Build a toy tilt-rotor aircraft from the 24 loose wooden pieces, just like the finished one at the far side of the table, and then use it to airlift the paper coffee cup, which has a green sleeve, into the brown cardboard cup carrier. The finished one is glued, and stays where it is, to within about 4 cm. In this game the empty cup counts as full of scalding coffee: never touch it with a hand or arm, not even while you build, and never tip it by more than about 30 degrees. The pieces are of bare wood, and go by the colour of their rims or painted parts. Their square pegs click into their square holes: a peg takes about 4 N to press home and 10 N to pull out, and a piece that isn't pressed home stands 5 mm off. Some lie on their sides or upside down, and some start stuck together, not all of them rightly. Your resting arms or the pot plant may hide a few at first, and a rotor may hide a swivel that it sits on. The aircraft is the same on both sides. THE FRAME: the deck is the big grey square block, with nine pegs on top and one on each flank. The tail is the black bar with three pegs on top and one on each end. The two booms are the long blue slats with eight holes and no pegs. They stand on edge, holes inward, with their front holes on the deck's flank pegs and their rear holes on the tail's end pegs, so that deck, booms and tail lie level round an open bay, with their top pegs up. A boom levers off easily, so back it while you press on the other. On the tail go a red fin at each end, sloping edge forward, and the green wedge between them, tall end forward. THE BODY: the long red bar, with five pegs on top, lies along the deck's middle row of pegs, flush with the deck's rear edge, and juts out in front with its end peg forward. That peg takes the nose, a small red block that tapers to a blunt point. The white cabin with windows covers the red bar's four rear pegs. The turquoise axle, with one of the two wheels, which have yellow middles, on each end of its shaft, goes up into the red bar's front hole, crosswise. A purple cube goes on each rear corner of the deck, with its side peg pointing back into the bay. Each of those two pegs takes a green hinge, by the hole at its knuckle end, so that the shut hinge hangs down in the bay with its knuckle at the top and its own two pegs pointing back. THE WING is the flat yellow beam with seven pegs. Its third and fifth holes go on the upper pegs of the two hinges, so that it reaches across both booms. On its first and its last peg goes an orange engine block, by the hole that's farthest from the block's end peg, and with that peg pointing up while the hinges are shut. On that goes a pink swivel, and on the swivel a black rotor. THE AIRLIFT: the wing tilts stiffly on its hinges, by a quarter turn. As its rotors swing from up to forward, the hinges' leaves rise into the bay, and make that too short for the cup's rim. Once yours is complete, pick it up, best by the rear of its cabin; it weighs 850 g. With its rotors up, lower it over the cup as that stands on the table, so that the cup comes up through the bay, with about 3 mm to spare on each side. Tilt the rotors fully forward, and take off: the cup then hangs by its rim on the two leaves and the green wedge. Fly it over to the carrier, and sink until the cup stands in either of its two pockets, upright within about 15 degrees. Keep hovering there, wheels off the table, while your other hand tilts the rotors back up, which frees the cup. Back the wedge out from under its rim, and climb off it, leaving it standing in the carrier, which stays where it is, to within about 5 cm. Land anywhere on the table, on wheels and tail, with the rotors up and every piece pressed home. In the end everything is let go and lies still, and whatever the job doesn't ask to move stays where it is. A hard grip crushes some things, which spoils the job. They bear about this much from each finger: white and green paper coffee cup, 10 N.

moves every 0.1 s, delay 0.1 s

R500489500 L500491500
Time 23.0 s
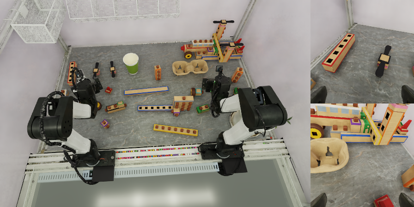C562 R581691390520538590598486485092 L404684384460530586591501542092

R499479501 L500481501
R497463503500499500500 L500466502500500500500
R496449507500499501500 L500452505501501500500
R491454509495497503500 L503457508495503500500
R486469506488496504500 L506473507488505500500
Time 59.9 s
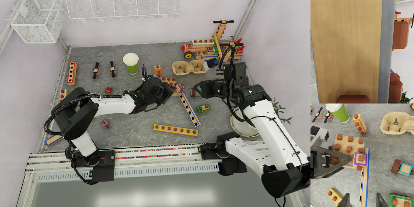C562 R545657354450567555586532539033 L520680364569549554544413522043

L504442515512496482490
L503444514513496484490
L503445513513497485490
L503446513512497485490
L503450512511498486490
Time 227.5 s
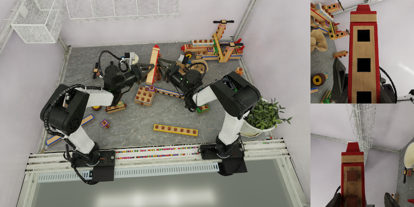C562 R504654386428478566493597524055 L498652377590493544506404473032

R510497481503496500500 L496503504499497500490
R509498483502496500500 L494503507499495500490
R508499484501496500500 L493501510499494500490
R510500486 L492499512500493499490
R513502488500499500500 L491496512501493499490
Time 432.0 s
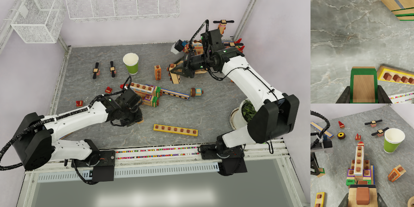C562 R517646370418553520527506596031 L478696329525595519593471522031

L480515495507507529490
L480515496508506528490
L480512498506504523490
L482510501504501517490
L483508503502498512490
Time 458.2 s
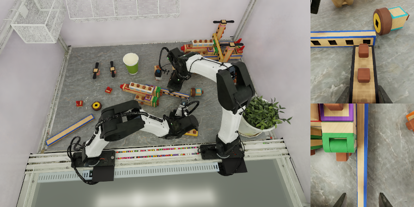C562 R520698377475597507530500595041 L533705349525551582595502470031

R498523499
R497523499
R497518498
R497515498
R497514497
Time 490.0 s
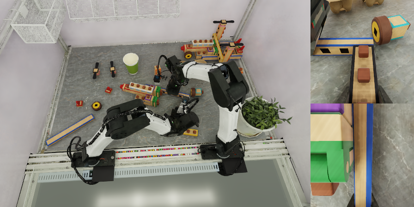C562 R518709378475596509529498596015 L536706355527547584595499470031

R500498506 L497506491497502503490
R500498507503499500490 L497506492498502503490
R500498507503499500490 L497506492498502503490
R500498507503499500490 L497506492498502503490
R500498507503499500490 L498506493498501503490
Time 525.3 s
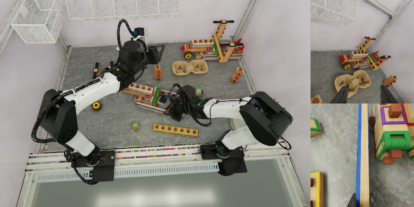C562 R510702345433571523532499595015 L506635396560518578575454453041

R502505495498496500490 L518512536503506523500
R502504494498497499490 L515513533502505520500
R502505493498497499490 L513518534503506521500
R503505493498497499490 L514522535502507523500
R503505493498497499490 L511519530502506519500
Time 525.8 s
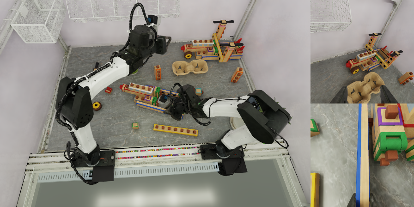C562 R510702346432570522530499595015 L514635410561527575579476444041

R503505493497498498490 L510525529502507521500
R503505494497499498490 L509530528502509523500
R502504495498499498490 L511534531503511525500
R502503496 L509541529502512526500
R502503497 L505549521500514527500
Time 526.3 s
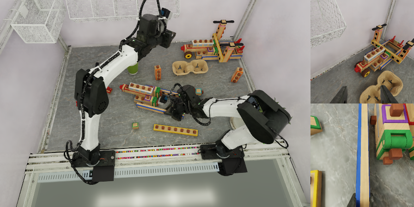C562 R510703345433571520529500596015 L519640421561536571576498435041

R501502498 L503551516500515527500
L501553509499517526500
L500554505499517525500
L499556498497518524500
L497557493497519523500
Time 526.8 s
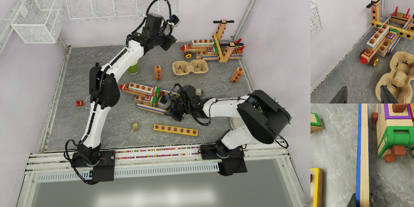C562 R511703344433572520528500596015 L522655425561552560560520422041

L498556485495521522500
L498555479494522521500
L497552473493523520500
L495552466491523519500
L495549460489523517500
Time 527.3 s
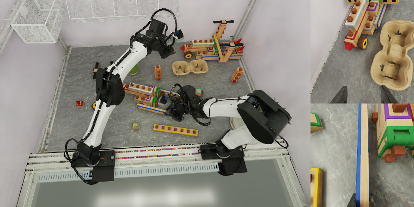C562 R511703344433572520528500596015 L522670419560568543532529410041

L495545456488522516500
L494539463489517512500
L494539457487517512500
L494539451485517512500
L494529453487516510500
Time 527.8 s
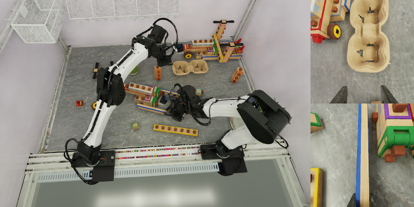C562 R511703344433572520528500596015 L520683406555580522506522403041

L493523450487516508500
L490518447486517508500
L489508451488515506500
L490499452489515504500
L490498452489514504500
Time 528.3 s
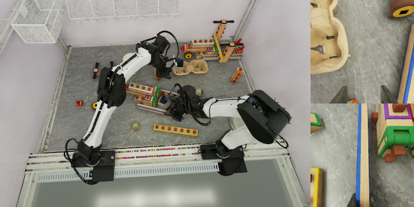C562 R511703344433572520528500596015 L519692393551586504488512401041

L491498455489513504500
L491500459489512503500
L491500466490509503500
L493501471490506502500
L496501475492504502500
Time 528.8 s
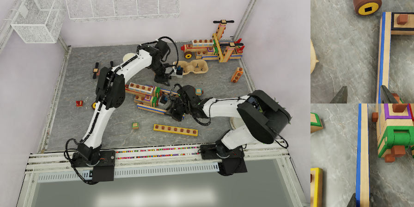C562 R511703344433572520528500596015 L518694384548587493476506403041

L498501476492503502500
L499500477493503501500
L500499480493503501500
L499500481493502501500
L500500483494502500500
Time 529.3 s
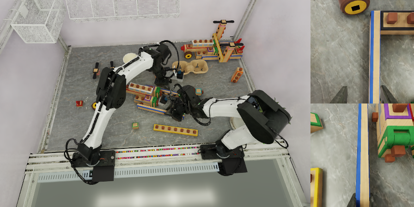C562 R511703344433572520528500596015 L518696380547588490473503404041

L499501483494502501500
L498499485494501501500
L498495487494501500500
L497495488494500500500
L497495488494500500500
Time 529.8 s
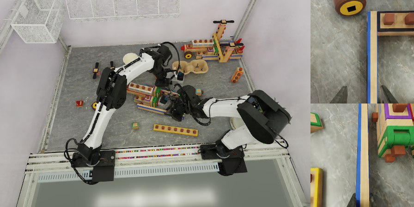C562 R511703344433572520528500596015 L519697379546588488472502404041

L497495488494500500500
L496496489495500501500
L496496490496500501500
L497497493497500501500
L499498496
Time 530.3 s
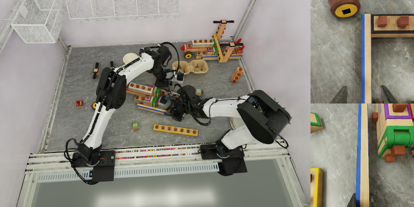C562 R511703344433572520528500596015 L518696377547587485471499404041

hold
hold
hold
L502500502
L501500502
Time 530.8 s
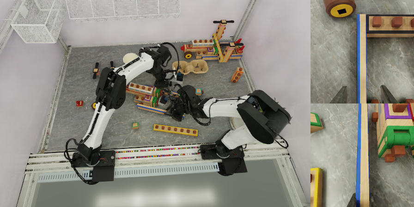C562 R511703344433572520528500596015 L518696376546587484471498404041

L501500502
L501500502
L501500503
L501500502
L501501502
L500502501
L500502501
L500502501
L500502501
L500502501
L500502501
L504505500500500499500
L507507498501500498500
L509513497
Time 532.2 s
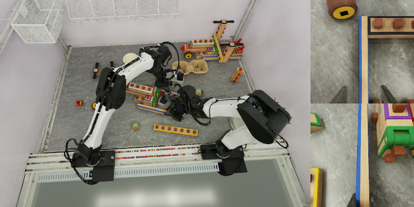C562 R511703344433572520528500596015 L519696377548587486471500404041

L509518494
L509520493
L508523494
L507527494
L505529494497499502500
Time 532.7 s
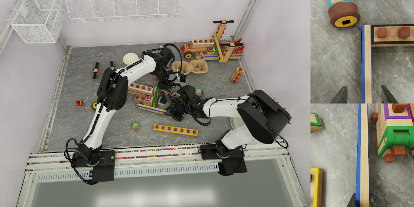C562 R511703344433572520528500596015 L524698376550586487470503405041

L503529494497499502500
L501529494496499503500
L501528495497500503500
L501527495497500503500
L501526494497500503500
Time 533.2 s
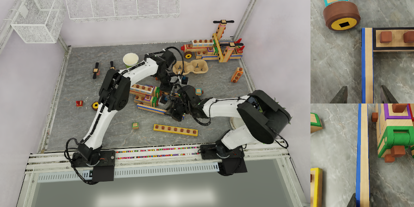C562 R511703344433572520528500596015 L526703375550586487471502404041

L501524495497500503500
L501524495497499503500
L499523495497499503500
L498519496498499502500
L497517496498500502500
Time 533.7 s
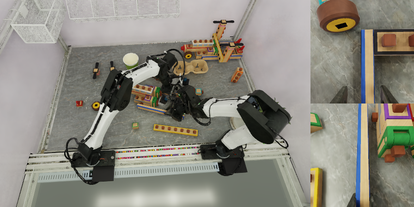C562 R511703344433572520528500596015 L527705375550586487471502404041

L496517495497500503500
L496515496498500503500
L496515496498500503500
L496515496498500503500
L496513496498500503500
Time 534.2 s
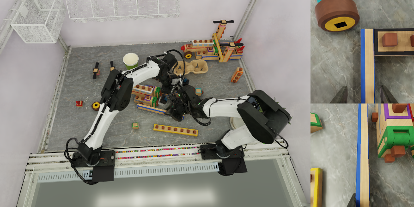C562 R511703344433572520528500596015 L527707374549586486471501404041

L498509498
L499503499
hold
hold
L499498501
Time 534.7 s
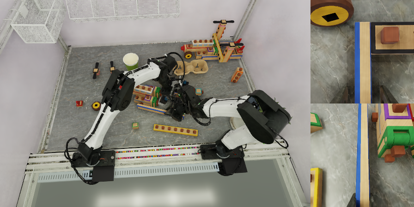C562 R511703344433572520528500596015 L526709373548586485471499404041

hold
L500498500
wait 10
L499498502500499499460
L498498503500499499460
L498498503500499499483
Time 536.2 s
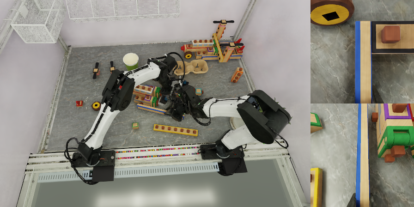C562 R511703344433572520528500596015 L526709374548587485471499404016

L498498503500499499485
L498498502500499500485
L498498502500499499485
L498498502
L498498502
L499498501
hold
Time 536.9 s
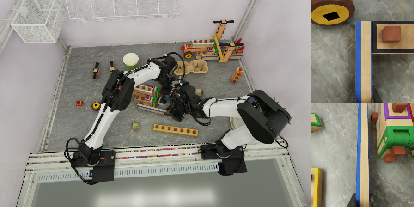C562 R511703344433572520528500596015 L526709374548587485471500404016

hold
hold
R500502501
R501505501501501501490
R500507501
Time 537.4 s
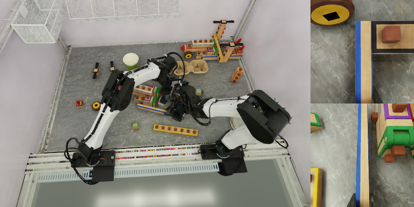C562 R511704344433572520528500596015 L526709374548586486471500404016

R499508500502501501490
R499504503
R499501505
R500499505
R500499503
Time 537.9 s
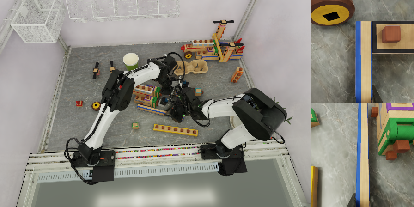C562 R511706345433571521529499596015 L526709374548586486471500404016

R500499502
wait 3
R500498501
R500497501
R501497502
R501498503
R501499504
R500499504
